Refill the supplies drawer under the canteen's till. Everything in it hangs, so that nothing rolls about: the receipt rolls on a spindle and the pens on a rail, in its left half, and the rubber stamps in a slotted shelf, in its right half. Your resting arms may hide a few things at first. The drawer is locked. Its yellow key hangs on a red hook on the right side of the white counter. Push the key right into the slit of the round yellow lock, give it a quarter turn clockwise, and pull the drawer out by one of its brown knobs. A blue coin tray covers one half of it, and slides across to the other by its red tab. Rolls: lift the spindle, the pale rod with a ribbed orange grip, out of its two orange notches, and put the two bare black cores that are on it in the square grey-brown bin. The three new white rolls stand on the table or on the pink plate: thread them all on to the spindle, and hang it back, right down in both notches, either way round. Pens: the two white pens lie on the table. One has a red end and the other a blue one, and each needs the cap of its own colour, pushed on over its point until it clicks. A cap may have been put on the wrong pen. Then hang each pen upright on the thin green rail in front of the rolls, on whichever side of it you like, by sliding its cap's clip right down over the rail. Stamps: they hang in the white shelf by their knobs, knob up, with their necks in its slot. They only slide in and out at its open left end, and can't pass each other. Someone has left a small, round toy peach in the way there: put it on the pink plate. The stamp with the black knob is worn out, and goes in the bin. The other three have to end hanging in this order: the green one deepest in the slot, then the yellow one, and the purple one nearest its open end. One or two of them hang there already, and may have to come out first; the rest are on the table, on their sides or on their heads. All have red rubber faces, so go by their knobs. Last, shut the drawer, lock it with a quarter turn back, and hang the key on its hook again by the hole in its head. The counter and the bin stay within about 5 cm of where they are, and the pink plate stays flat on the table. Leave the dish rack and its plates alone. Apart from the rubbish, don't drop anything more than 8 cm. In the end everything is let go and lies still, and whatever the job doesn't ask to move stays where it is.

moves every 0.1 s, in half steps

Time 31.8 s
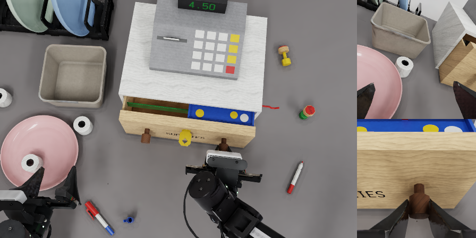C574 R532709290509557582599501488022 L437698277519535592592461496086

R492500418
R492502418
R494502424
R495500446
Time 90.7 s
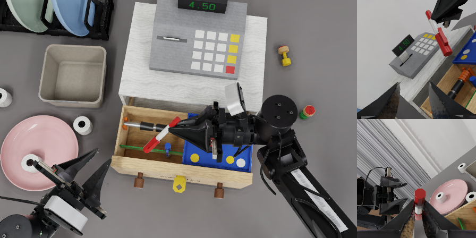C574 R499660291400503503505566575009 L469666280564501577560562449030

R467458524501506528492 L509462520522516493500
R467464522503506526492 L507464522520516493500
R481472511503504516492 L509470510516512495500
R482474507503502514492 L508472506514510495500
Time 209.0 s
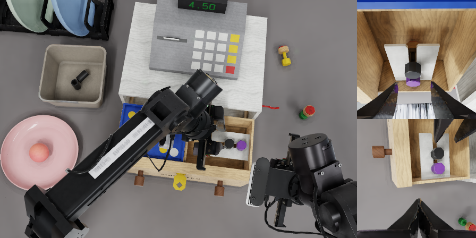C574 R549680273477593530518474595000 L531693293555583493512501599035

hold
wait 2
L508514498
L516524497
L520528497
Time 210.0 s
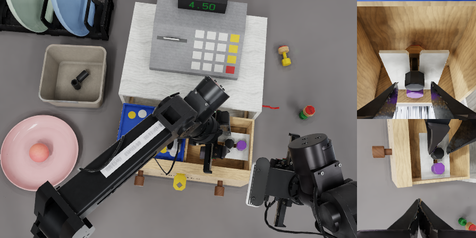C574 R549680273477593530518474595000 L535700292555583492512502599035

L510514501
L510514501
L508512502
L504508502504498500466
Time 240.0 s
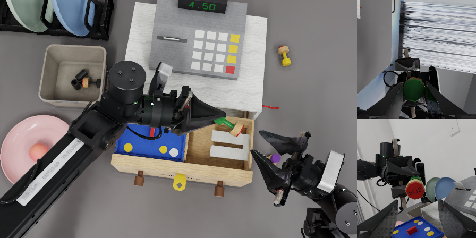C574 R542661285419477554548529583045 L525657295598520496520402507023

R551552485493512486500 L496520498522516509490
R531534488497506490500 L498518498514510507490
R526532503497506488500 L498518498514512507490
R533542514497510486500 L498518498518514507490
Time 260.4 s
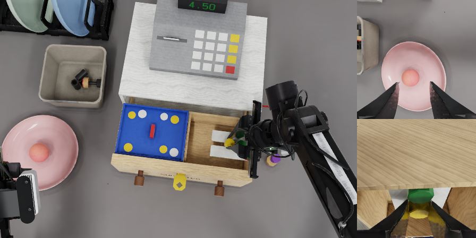C574 R534701292449586504486497401022 L429680270519589540505540409032

hold
hold
R502504498
R502508500
R500506500500498500514
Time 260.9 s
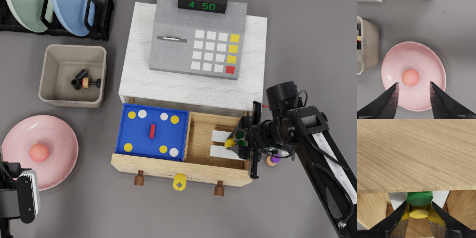C574 R534702292449586504487497401022 L429680270519589540505540409032

R500504502500500500511
R500504500500500500509
hold
hold
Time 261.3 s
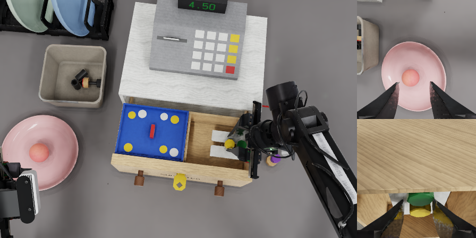C574 R534702292449586504487497401032 L429680270519589540505540409032

hold
R526462497
R552420493500500498500
R574432490502500494500
R577470482500498492500
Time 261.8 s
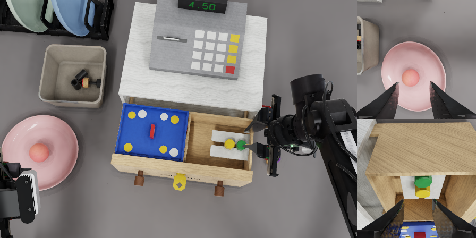C574 R544692292450587506486499401032 L429680270519589540505540409032

R577498480497498490500
R549498487502498494500
R544514490502496494500
R547534488502496494500
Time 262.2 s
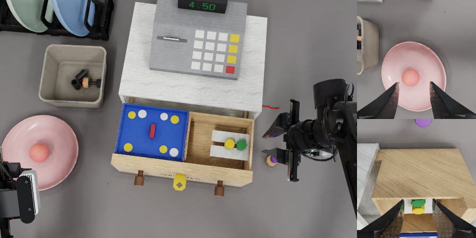C574 R554694290454589505487498401032 L429680270519589540505540409032

R558544489502498492500
R546532496504498494500
R536524498504498494500
R530524496504498496500
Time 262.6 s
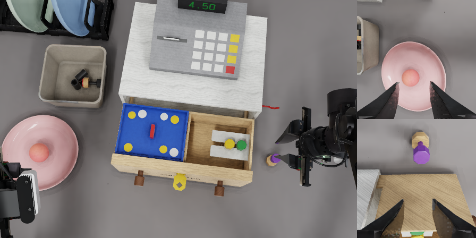C574 R562701288457590505487499401032 L429680270519589540505540409032

R530524496
R526518499502498496500
R520514499
R516514499
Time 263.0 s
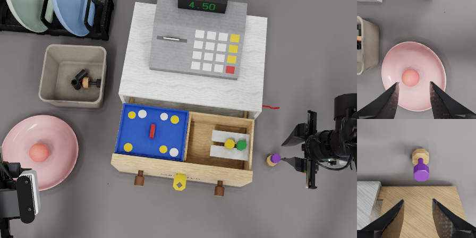C574 R567704288458591506487500401032 L429680270519589540505540409032

R514514497
R512514499500498496500
R514512499
R514512499
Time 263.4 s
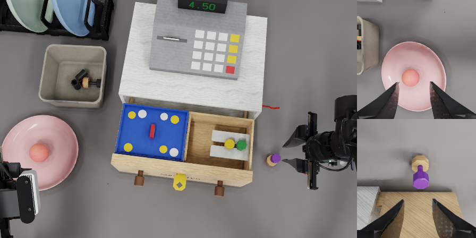C574 R568707287459591505488500401032 L429680270519589540505540409032

R510510497
R506506500
hold
hold
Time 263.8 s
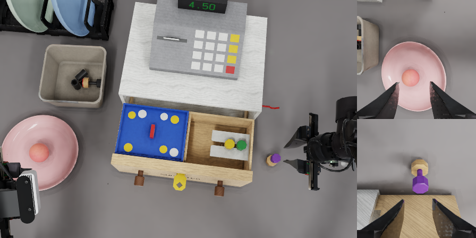C574 R569708287459591505489500401032 L429680270519589540505540409032

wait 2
R496518500
R490530501
R488534501
R488528503
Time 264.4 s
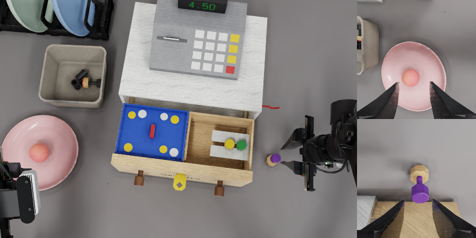C574 R568713287460591505489500401032 L429680270519589540505540409032

R490522503
R492518500
R492516500
R494516500
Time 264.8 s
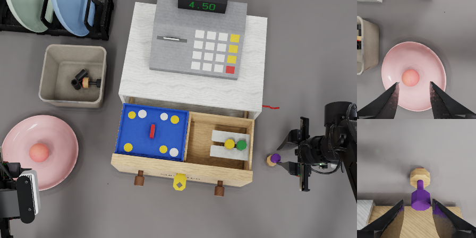C574 R567716287460591505489501401032 L429680270519589540505540409032

R494516500
R494516500
R494510500500502500468
R498504500500502500468
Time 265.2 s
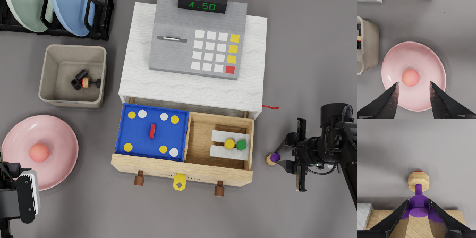C574 R566718287460591505489501401021 L429680270519589540505540409032

R498502498498502500479
R498502498498502500479
R498502498500502500479
hold
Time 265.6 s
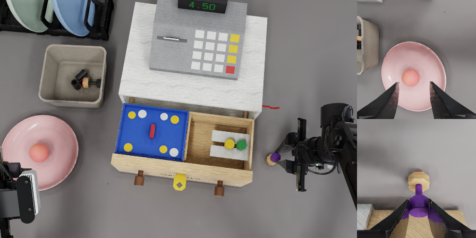C574 R566718287460591506488501401021 L429680270519589540505540409032

hold
hold
hold
R496456498
R494410498
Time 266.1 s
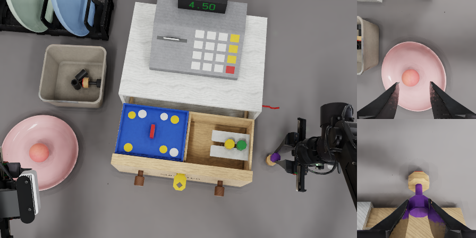C574 R566714287460591505488500401021 L429680270519589540505540409032

R484378499
R476376497
R460386494
R452390496
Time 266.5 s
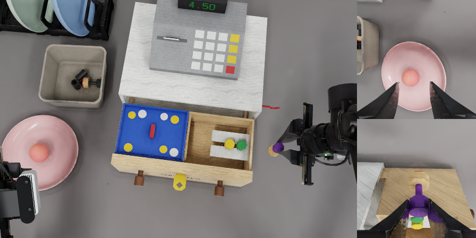C574 R560692289460591506489502401021 L429680270519589540505540409032

R430406500
R416426502
R414462504
R424486508
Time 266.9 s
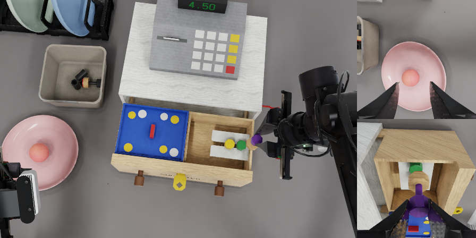C574 R544680290460591505490501401021 L429680270519589540505540409032

R429498512
R456496510
R457504512
R447512513
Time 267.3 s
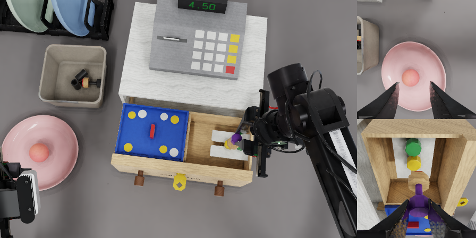C574 R533682291461592504489499401021 L429680270519589540505540409032

R429518518
R453508512
R459512514
R449522515
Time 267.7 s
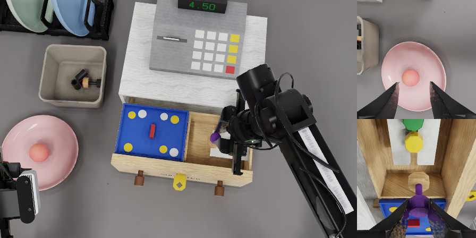C574 R523686292461592504488500401021 L429680270519589540505540409032

R441528517
R463516512
R490522509
R500528508
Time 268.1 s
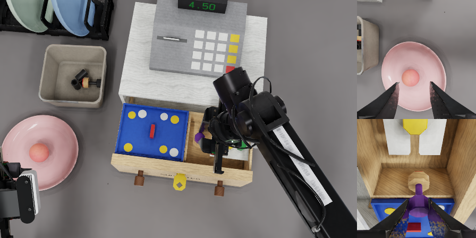C574 R516692293461592504489499401021 L429680270519589540505540409032

R502530508
R500520508
R500516506
R500508508
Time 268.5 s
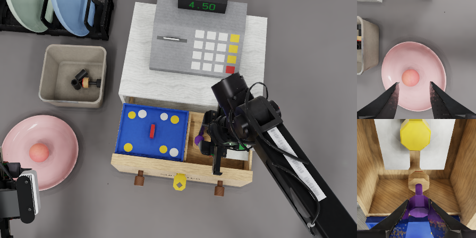C574 R516698293462592503488499401021 L429680270519589540505540409032

R500506508
R500506506
R502508506
R502506506
